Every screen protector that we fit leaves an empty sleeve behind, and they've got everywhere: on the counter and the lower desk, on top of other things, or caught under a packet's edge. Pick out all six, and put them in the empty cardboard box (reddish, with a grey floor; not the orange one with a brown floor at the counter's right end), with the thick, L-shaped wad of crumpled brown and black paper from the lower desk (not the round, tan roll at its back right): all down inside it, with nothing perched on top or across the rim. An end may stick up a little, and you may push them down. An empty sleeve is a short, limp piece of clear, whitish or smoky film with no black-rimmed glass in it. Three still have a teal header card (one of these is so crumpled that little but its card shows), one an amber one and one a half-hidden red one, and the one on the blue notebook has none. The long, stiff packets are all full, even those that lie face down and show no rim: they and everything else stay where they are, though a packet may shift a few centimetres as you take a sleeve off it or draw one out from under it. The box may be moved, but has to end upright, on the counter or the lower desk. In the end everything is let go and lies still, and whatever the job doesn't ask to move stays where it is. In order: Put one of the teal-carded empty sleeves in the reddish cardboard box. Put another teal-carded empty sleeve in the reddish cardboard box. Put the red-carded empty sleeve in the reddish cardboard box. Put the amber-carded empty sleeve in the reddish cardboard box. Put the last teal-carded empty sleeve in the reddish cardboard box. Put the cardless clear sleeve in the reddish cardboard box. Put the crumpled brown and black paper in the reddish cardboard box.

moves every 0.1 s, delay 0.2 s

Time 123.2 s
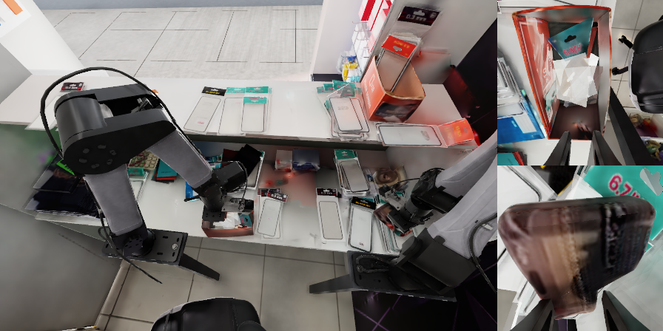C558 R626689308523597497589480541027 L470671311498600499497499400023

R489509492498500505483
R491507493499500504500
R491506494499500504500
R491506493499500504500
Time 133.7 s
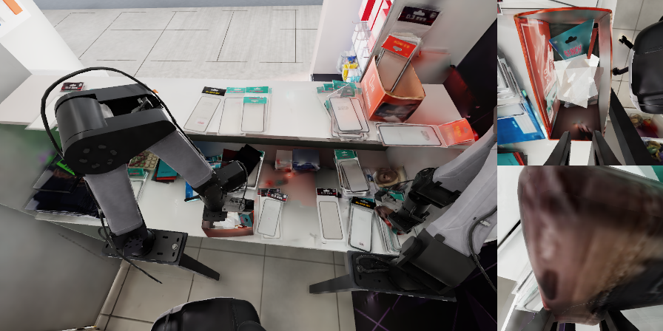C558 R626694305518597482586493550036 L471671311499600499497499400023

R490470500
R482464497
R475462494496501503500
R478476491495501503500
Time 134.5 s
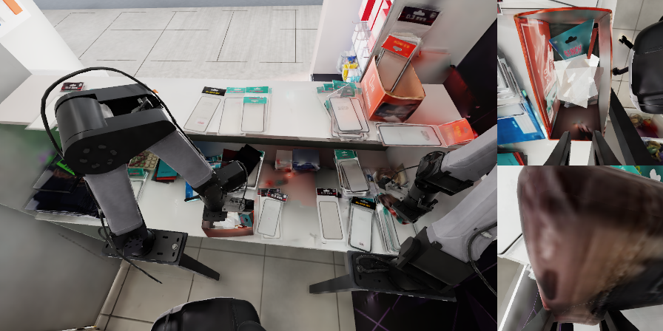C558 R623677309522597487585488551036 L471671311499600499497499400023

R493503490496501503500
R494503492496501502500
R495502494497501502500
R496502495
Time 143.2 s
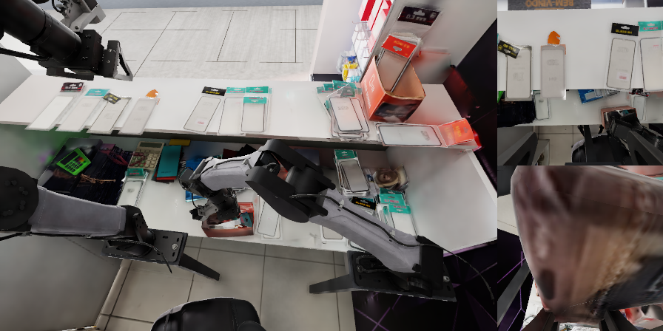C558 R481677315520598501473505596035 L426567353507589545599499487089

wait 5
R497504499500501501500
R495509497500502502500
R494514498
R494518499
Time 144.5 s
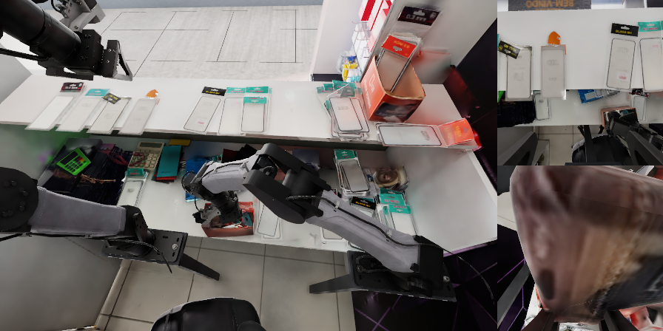C558 R483683314523597498473509596035 L426567353507589545599499487089

R488514504503502505500
R488515504503502505500
R489515503503501505500
R490513503503501504500
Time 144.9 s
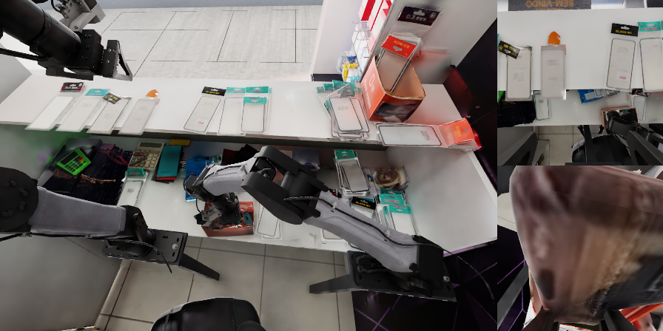C558 R483686314522597498473509596035 L426567353507589545599499487089

R488510504503501505500
R489511504503501505500
R489512503503501504500
R489510503503501504500
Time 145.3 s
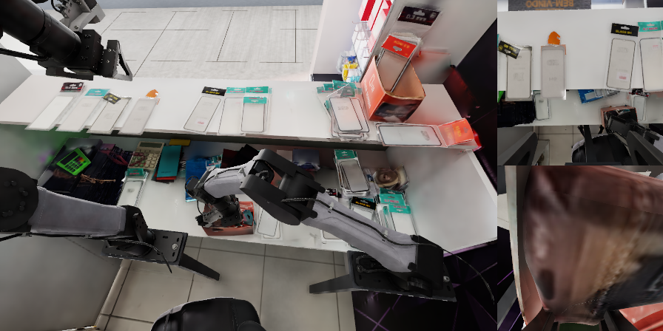C558 R483689314522597498473509596035 L426567353507589545599499487089

R489507503503501504500
R492506503503501504500
R492505503503501504500
R492505502503501504500
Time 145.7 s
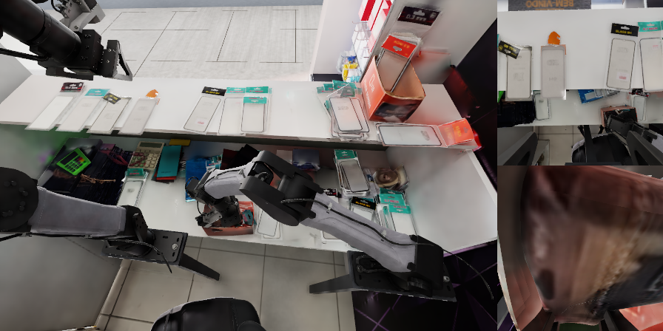C558 R482690314522598498473508596035 L426567353507589545599499487089

R494505501502501503500
R497504500
R501503499
R502502499
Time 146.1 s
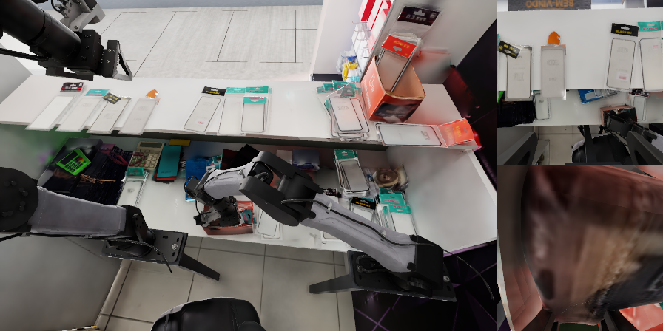C558 R480691315518598499473505596035 L426567353507589545599499487089

R503502499
R504502499
R504501499
R504501499
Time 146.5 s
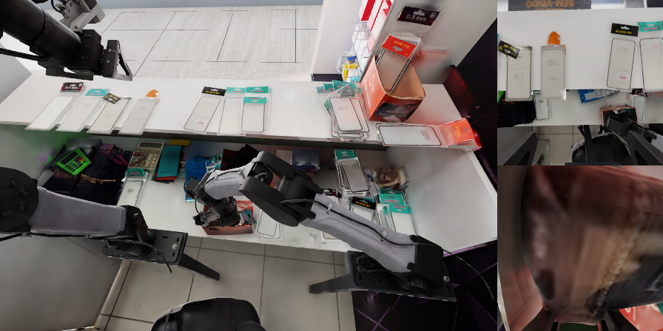C558 R479691315517599499474505596035 L426567353507589545599499487089

R504501499
R504501499
R505501499
R505499500500500498514
R505498502
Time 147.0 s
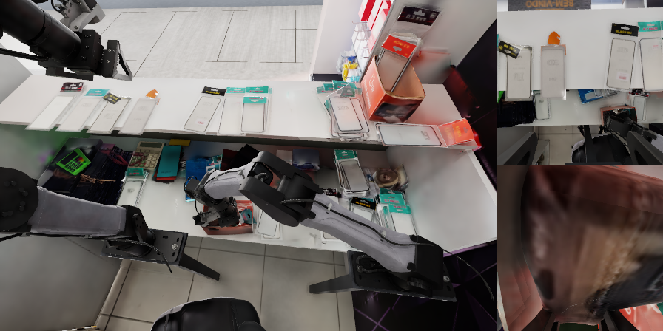C558 R479691315517599499474505596035 L426567353507589545599499487089

R505498501500500498507
R505498501
R505498502
R505498501
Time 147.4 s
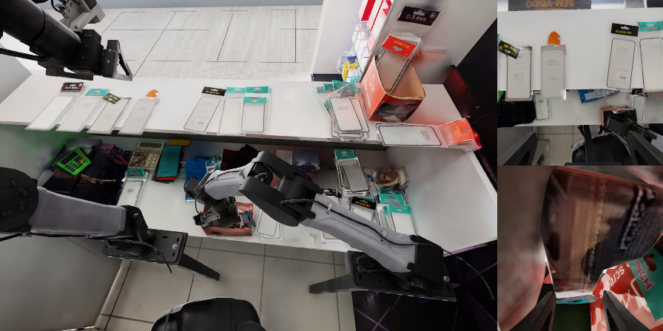C558 R479691314517599499474505596047 L426567353507589545599499487089

R505498501
R505493501
R504489501
R504479501500500498505
R504468501500500498505
R504454501
R501441502
R496429505
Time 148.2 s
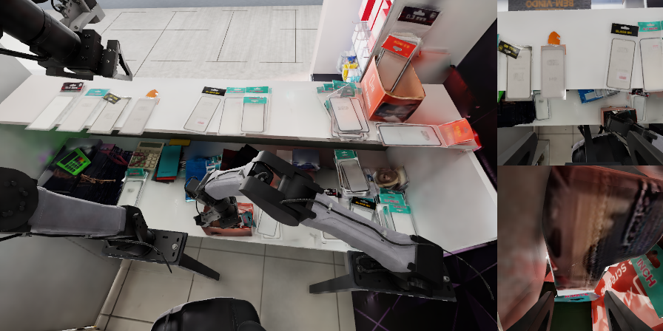C558 R481690314519598498474507596051 L426567353507589545599499487089

R492422506
R494420505
R498421503
R498438503
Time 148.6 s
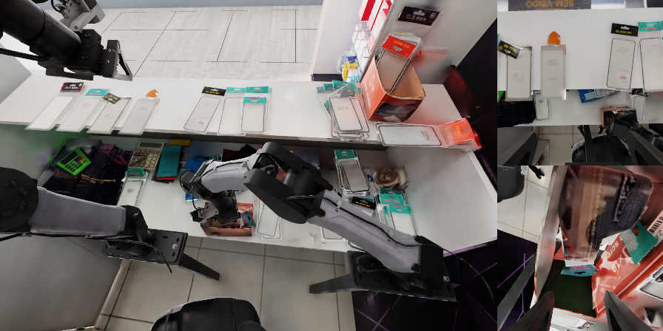C558 R481675314519598499474506596051 L426567353507589545599499487089

R497453504
R496465504
R496470504
R495470505502500503500
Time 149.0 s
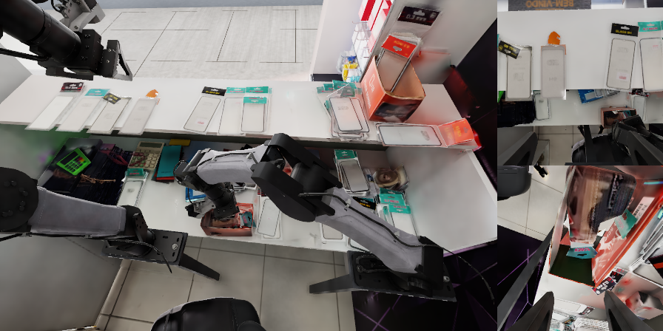C558 R481667314521598498474508596051 L426567353507589545599499487089

R493471505502500503500
R492473506502500504500
R493479505502500503500
R497490502
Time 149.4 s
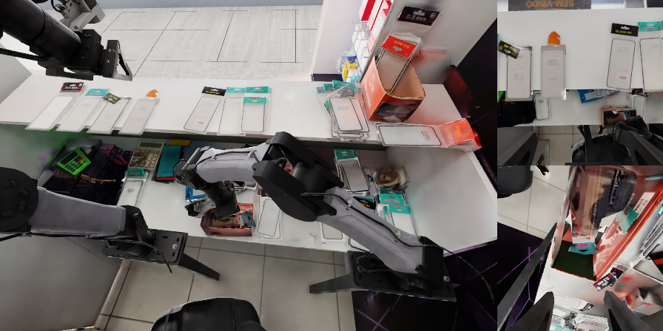C558 R481663314520598499474507596051 L426567353507589545599499487089

hold
R503505499
R502505500
R501505500
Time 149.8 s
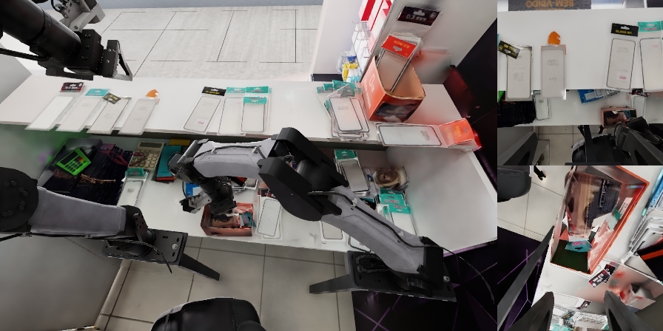C558 R480659315518598500474505596051 L426567353507589545599499487089

R501505499
R501505499
R501505499
R501505500
R501504500
R501504500
R501504499
R501504499
R501504499
R501504500
R501504500
R501504500
R513493502500506501539
R526482505501512502539
R535468506503517505519
R529447516507521512500
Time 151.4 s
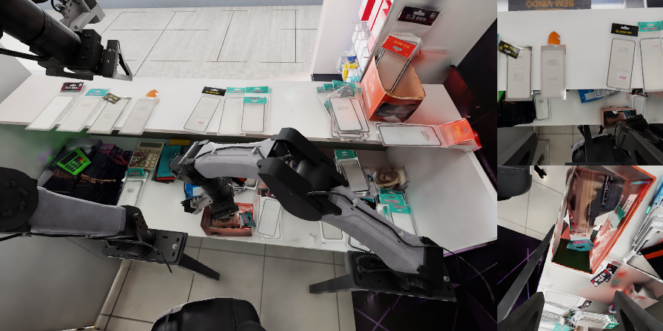C558 R486662312524597497477509597090 L426567353507589545599499487089

R523436522510523517500
R524437521511524517500
R530444517510525515500
R535449514509525514500
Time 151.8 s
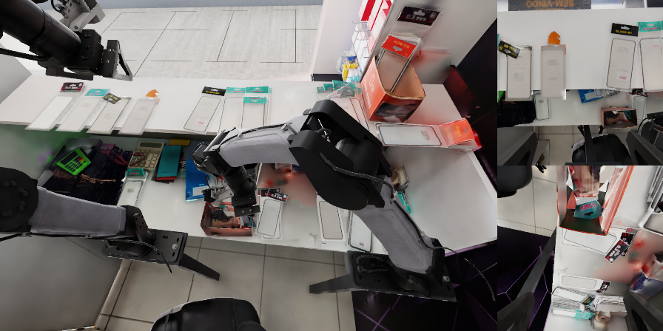C558 R500648316519598497498503600090 L426567353507589545599499487089

R537450513509525513500
R538449513510525514500
R538449513510525513500
R539450511510525513500
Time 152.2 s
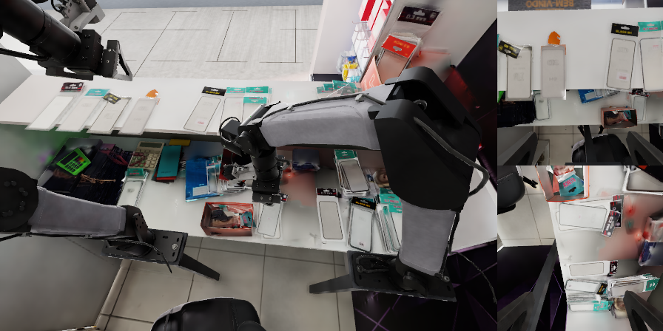C558 R516634319512599500523497597090 L426567353507589545599499487089

R540451511510525512500
R544453508509525510500
R547454505508525509500
R549456503507524508500
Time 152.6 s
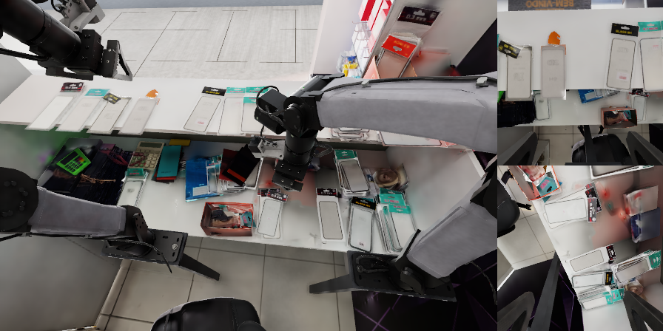C558 R529620323501600508548492588090 L426567353507589545599499487089

R550457502507524507500
R550457502507523507500
R550458502507523506500
R549458503508523507500
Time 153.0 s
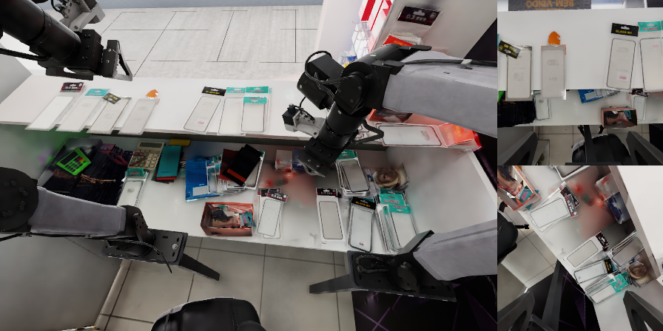C558 R545607326498599516569490571090 L426567353507589545599499487089

R547455505509522507500
R545451507512522508500
R544450507513521508500
R543451505513521508500
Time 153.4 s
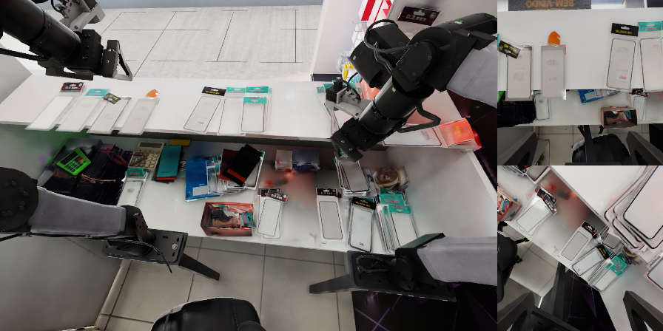C558 R563597328500598522586489550090 L426567353507589545599499487089

R542452504513521508500
R541453504513520508500
R541453503514519509500
R540453503515519508500
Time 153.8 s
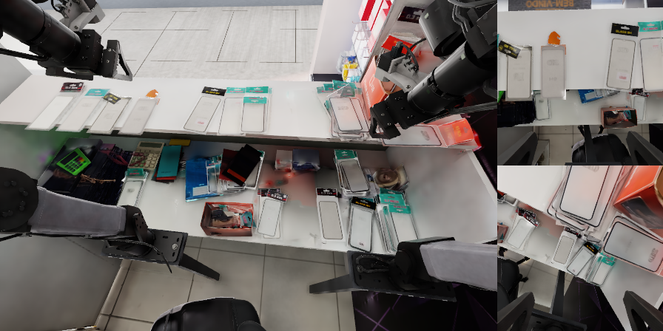C558 R579585331503595531596489525090 L426567353507589545599499487089

R536455503515517507500
R532457503515515507500
R528461504514513506500
R527464505513512506500
